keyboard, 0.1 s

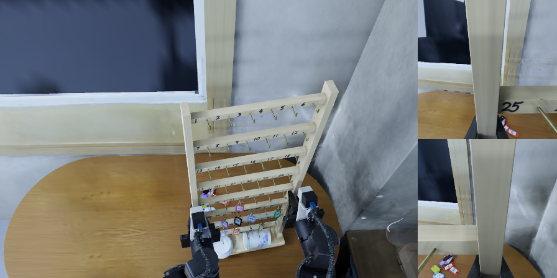R 220 864 455, -18 1 98, 98 -2 18, 14. L -46 869 406, -18 -1 98, 98 0 18, 14. Camera 1210, -1 81 59, 100 1 0

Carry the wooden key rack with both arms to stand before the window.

R> r7 k1 x14 L> a1 r8 x14
